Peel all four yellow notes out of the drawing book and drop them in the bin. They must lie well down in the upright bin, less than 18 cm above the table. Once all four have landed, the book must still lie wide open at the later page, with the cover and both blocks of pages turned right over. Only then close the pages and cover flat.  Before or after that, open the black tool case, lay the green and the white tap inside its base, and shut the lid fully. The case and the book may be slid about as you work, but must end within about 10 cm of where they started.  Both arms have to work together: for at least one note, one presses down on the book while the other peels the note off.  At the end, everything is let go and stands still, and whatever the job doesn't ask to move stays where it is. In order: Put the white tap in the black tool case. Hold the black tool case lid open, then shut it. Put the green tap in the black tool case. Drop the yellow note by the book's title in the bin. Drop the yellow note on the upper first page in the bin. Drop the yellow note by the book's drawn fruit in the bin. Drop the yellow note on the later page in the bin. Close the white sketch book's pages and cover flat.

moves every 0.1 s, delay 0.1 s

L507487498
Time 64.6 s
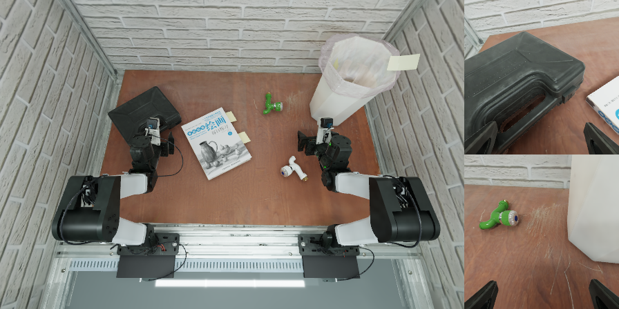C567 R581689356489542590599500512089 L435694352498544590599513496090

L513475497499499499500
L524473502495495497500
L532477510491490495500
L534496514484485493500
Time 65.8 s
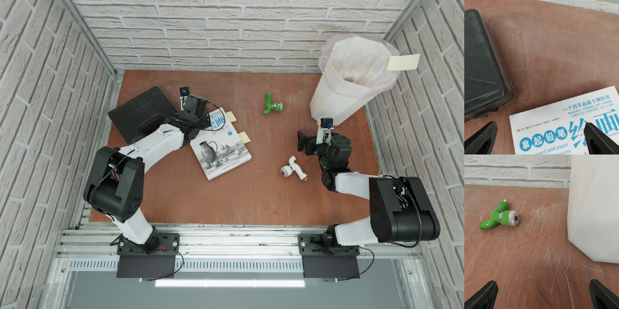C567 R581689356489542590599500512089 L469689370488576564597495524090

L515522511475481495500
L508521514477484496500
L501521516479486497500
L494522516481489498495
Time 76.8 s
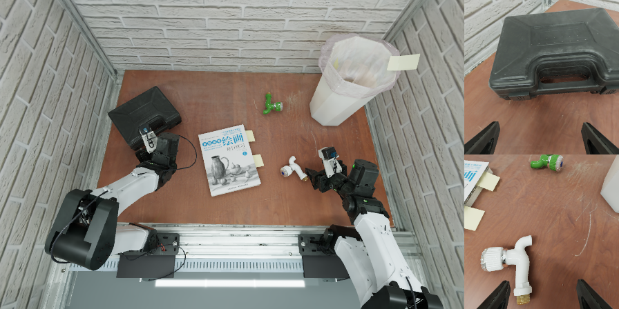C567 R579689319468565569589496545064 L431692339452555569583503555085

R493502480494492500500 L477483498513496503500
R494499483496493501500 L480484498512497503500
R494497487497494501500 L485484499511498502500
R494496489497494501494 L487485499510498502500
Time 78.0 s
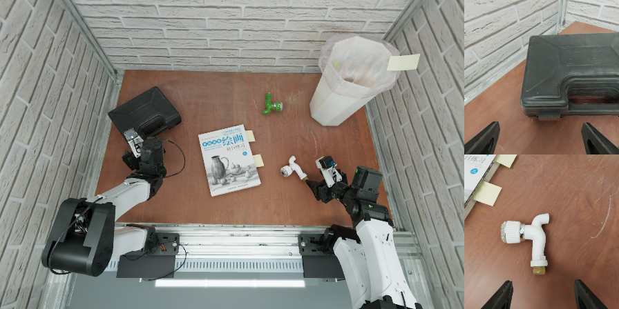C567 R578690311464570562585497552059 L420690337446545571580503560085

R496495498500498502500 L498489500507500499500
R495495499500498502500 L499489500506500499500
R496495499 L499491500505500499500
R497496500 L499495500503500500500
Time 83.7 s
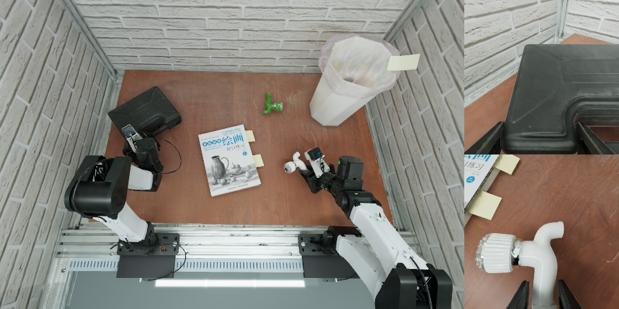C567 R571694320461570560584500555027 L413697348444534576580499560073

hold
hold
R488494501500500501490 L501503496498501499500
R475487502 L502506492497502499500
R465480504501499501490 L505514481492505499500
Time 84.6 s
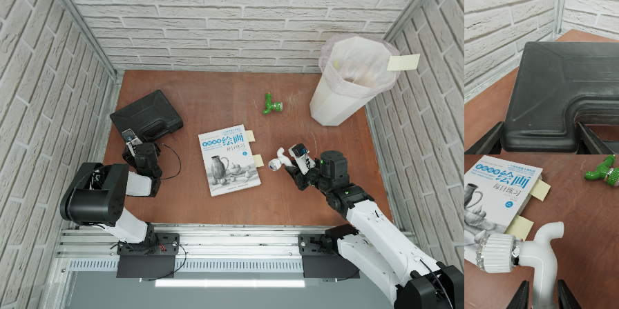C567 R554685320454567558578499563027 L415698342449538577583498556073

R469489510500507501490 L516510464481512496500
R467490512502507501490 L515506470483512497500
R466489514503506502490 L513503474484512497500
R464490515504506502490 L513501476485511497500
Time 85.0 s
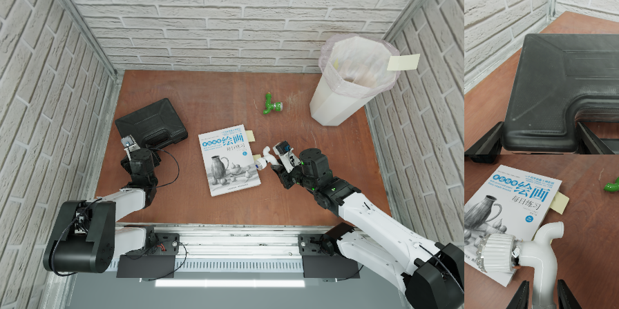C567 R539683321452568556576501565027 L419696333459550576588499548073

R463490515505506503490 L513499477486511497500
R462491515506506503490 L513494480486511497500
R462491515506506503490 L512490482487511497500
R461492516506505503490 L512485484487511497500
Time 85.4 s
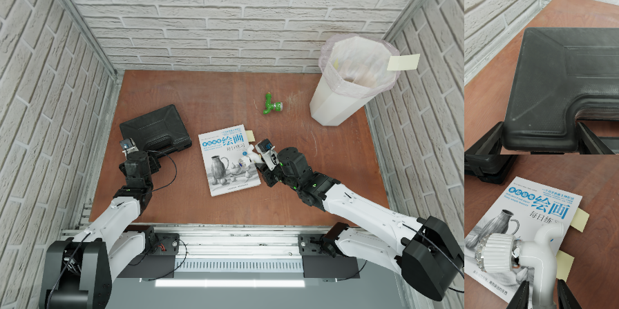C567 R525682322450566555574501567027 L421693327467560573591499542073

R460492516506505504490 L513483484487512497500
R460493515506505504490 L513478486487512497500
R460494514506505504490 L513474488488512497500
R459495514506504504490 L511466496488511496500
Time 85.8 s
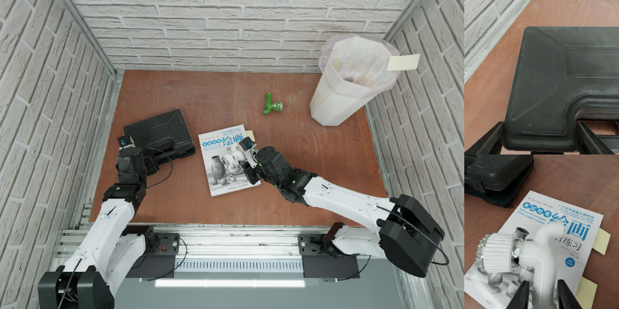C567 R512682324447564556573500568027 L423688324474569568593499537073

R459496514506504504490 L508459503489510496500
R474496512505505503490 L506467505494508498500
R474496511505505503490 L503469509493507498500
R471497511505504503490 L500470511492506498500
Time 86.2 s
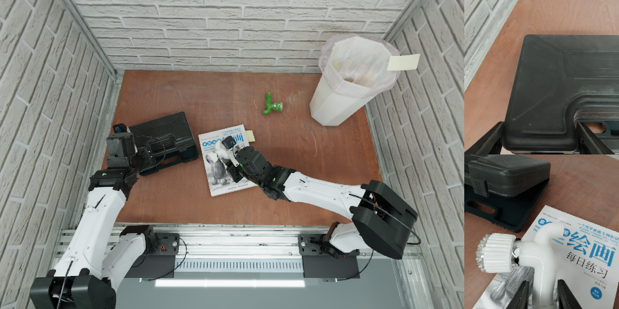C567 R499682326445561557572500570027 L425679324482578559594497533073

R461498512505503503490 L496463518490505498500
R458501511504503503490 L495461521491504498500
R459501511504503503490 L494463522491504498500
R459501511505503503490 L494466521491503498500
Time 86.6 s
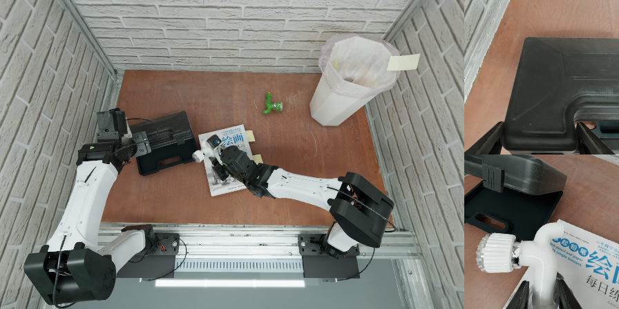C567 R484683328442558557570500572027 L423670331487587547595497532073

R459502511505503503490 L493469521492503498500
R459502510505503503490 L493471519492503498500
R459503510504503503490 L493473519492503497500
R460503510504503502490 L493474519492503497500
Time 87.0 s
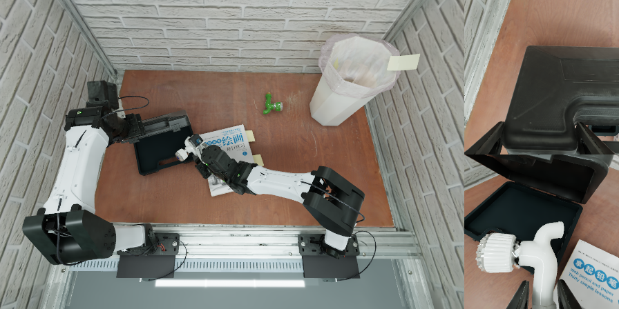C567 R472684329439555557568500573027 L421665339489592537594498533073

R460503510504503502490 L493476520493503497500
R463505508504503501490 L494479519494503498500
R476507506503503500490 L496482512497502499500
R482510505502504499490 L496485509499502499500
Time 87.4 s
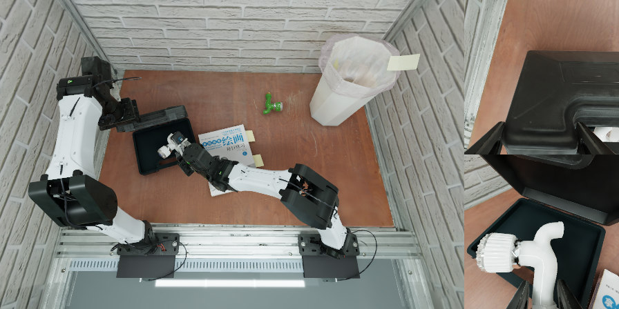C567 R455683332435550557566501575027 L418661347493597525595498532073

R485511505501504498490 L496487507500502499500
R483510506502504498490 L495488508500502499500
R485510504501503498490 L496488508
R493511502501504497490 L497488506502501501500
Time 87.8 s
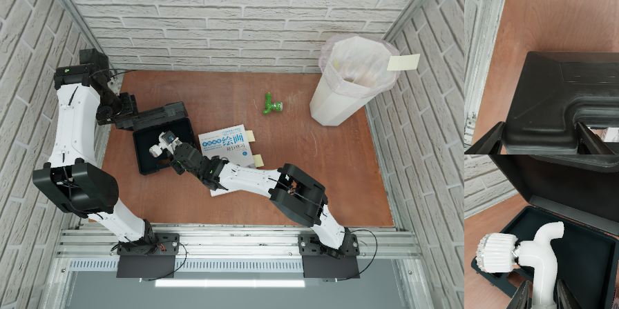C567 R450683333434548557566501575027 L418660349495598521595498532073

R496512502501504497490 L496489508503501501500
R498511502501504497490 L496490511504501501500
R496511503501504497490 L495491513505502501500
R496511503501504497490 L495491514505501501500
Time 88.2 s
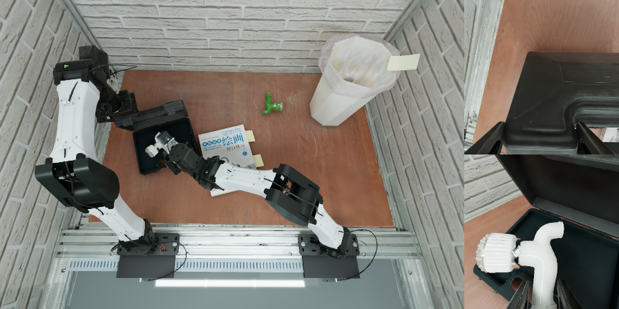C567 R447684333433548557565501576027 L417660350496598519595498532073

R496511503501504497490 L495492515505501501500
R497511502501504497490 L495493516505501501500
R500511501501504497490 L495494512505501502500
R502511501501504497490 L496495508504501502500
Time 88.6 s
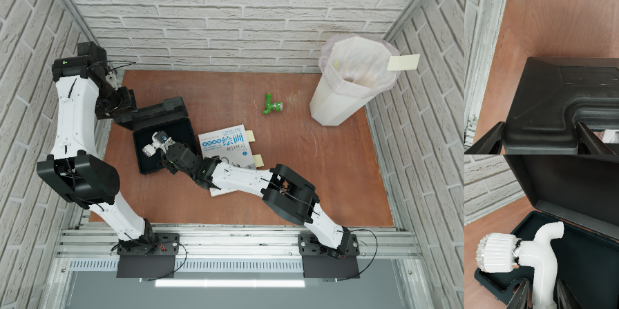C567 R444684333433547557565501576027 L416659353496598521595497532073

R503510501500504497490 L497495507504501502500
R503510502500504497490 L496495507504501502500
R503510502501504497490 L496495507504501502500
R503510502501504497490 L497495507504501502500
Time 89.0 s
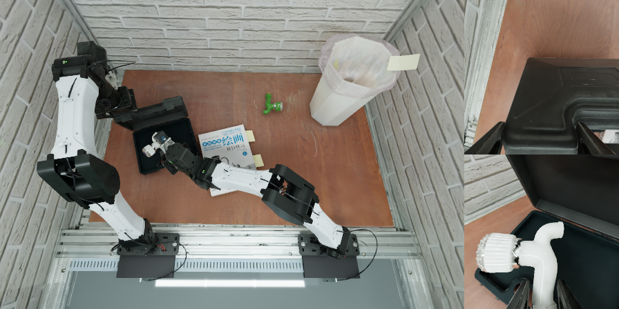C567 R444684333433548557565500576027 L416659353496598521595497532073

R503509501501503497490 L497495506504501501500
R502506501500502498490 L497495506503501501500
R502502501 L497496505503501501500
L498496503
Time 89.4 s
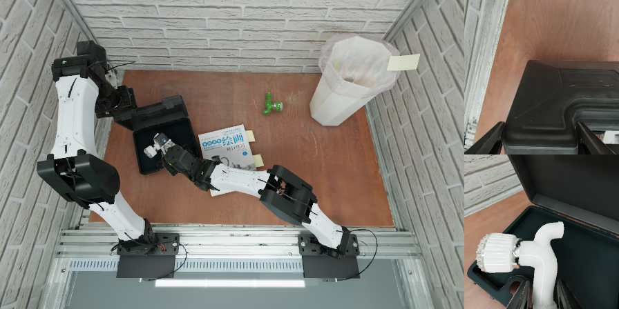C567 R445687333436549559567498574027 L416659354496597523595497532073

L498497501
L499497500
L499497499
L499497498
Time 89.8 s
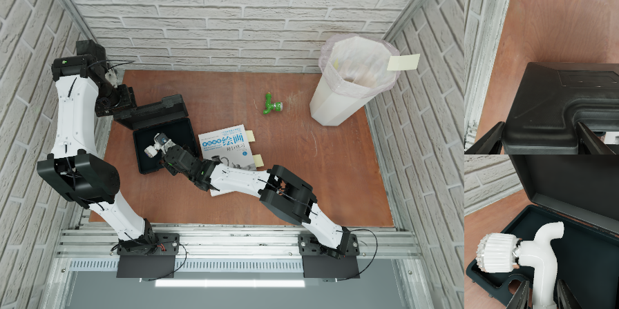C567 R445687334436549559567498574027 L416659355495597524595497531073

L499498498
L500498498
L500498498
L500498498
L501498498
L501498498
R498501504500492501490 L500498498
R496504509500485500490 L500498498
R493506511500478500490 L500498498
R492508516501475501490 L500498498
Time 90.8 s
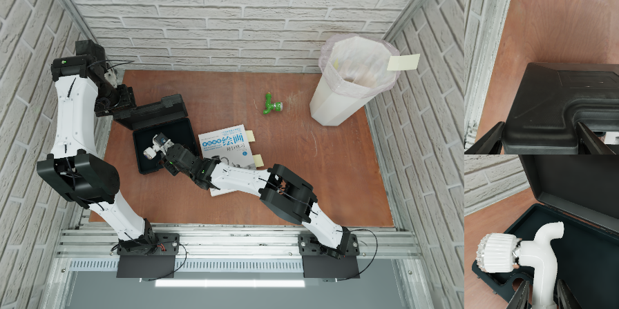C567 R444687334431550552560499580027 L415659355495597524595497531073

R482512517501475501490 L500498498
R473515512501477500490 L500498498
R476514502501481499490 L500498498
R479517494500486498490 L500498498
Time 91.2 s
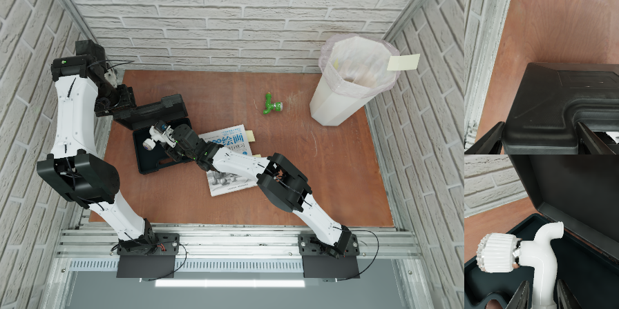C567 R440688344423547542548500588027 L415659355495597524595497531073

R482519492499490497490 L501498498
R482518497499494498490 L500498498
R487518496499495498490 L500498498
R493520493499496497490 L500499498
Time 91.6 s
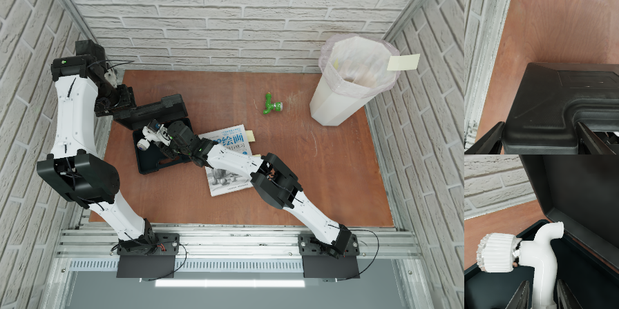C567 R434690345420547537542499591027 L415659355495597524595497531073

R496520492499496497490 L501499499
R496519492500496498490
R495518493500497499490
R495515493500497499490
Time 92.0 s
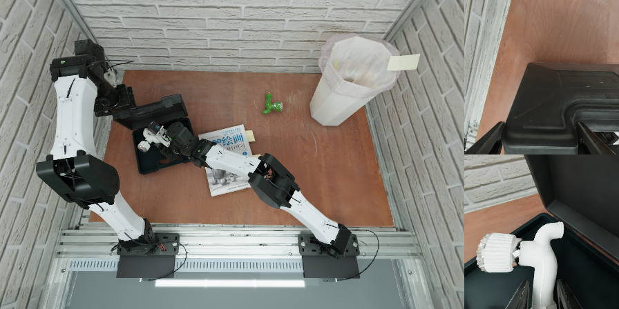C567 R434694345421549536541500591027 L415658355495597525595497531073

R495514494500497500490
R495512494501497500490
R495509495501497501490
R495507495501497501514
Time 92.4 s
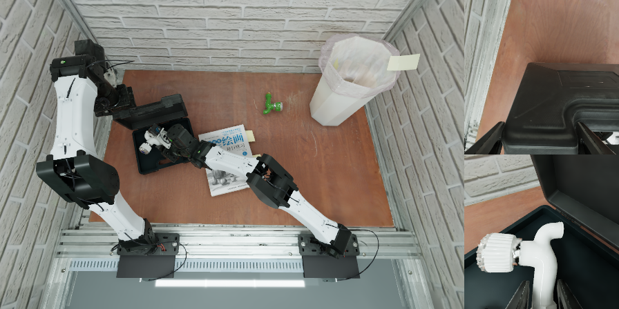C567 R434698345421551535541500591027 L415658355495597525595497531073

R495505495501497501500
R495504495501497502500
R496507494501497501489
R497510493500497499489
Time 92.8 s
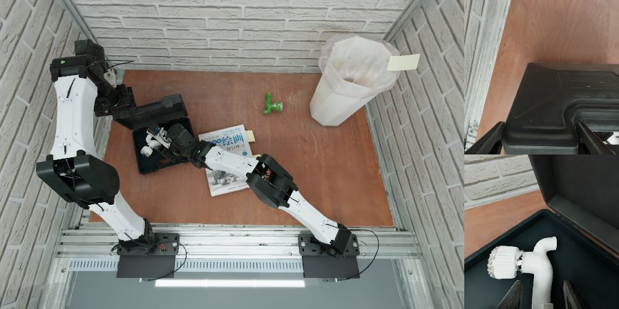C567 R433696345420548536541500591035 L415658355495597525595497531073

R499512493500497498494
R500514494499498498500
R501512496
R502510499
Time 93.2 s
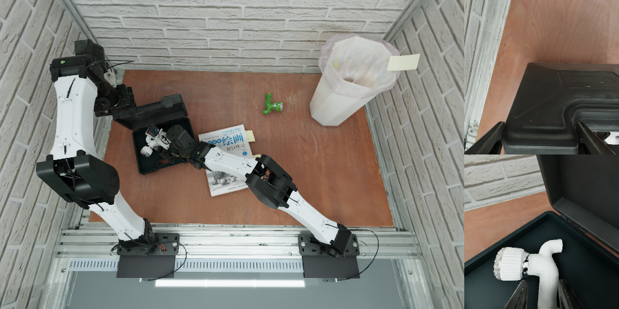C567 R432697344419548534539499592029 L415658355495597524595497531073

R503507500499500498513
R503506500499500498513
R503506500499500498507
R503505500
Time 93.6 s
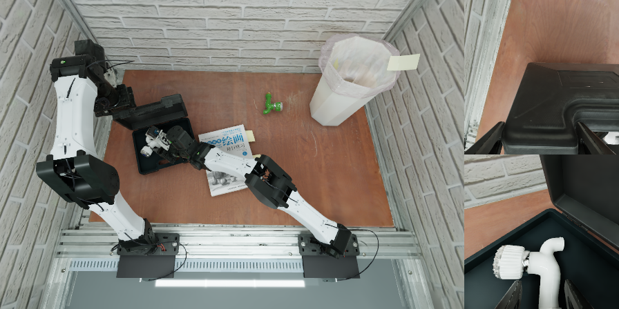C567 R432698343419548534538499592041 L415658355495597524595497531073

R502504500
R502503500
R502502501
R501501501
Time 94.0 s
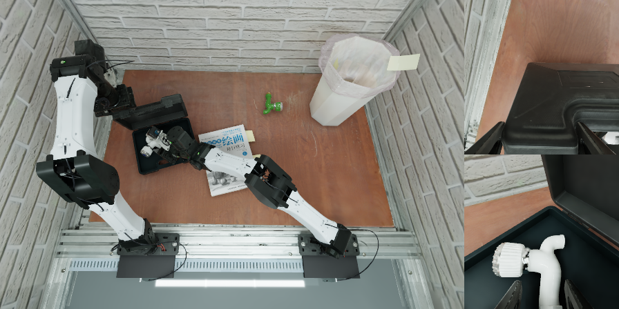C567 R432699343419549534538499592041 L415658355495597524595497531073

hold
hold
R500498501
R500497502
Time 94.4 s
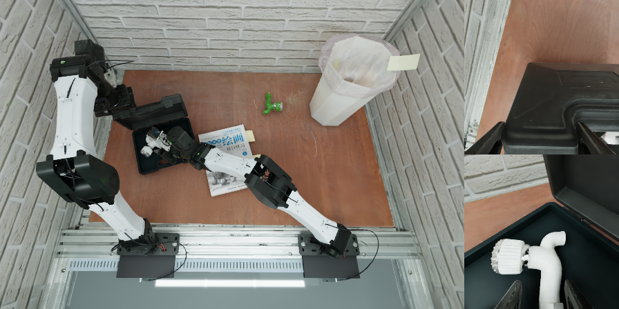C567 R433700343420550533538499592041 L415658355495597524595497531073

R499497502
R499497501
R499496501
R499496501
R500496502
R499497501
R499497500
R501485500
R503475499
R511465496
R518453493
R529448496501504502500
